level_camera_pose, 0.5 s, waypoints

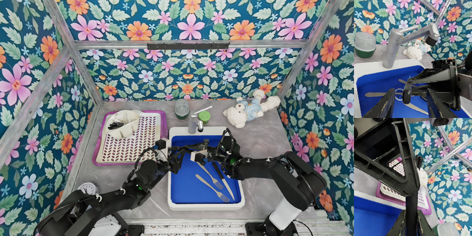R 39 726 411, -95 11 28, 12 -71 70, 16. L 4 704 389, 63 8 77, 73 -38 -56, 45. Camera 892, -1 78 63, 100 1 0
R510682353405511528512429570016 L501676347563508577573462444045

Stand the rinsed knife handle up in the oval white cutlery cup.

R510681353405510528513428569000 L503677351562508578574462445046
